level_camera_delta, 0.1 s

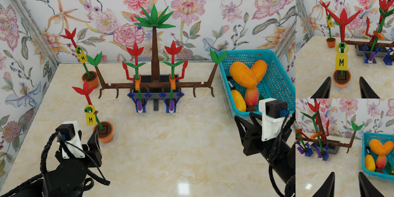R 244 458 259, -21 27 94, 98 -1 22, 35. L -202 488 238, 0 24 97, 100 -5 1, 47. Camera 710, -4 80 59, 100 5 0

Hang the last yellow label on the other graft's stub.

R500500500500500500501 L494502500499496503501
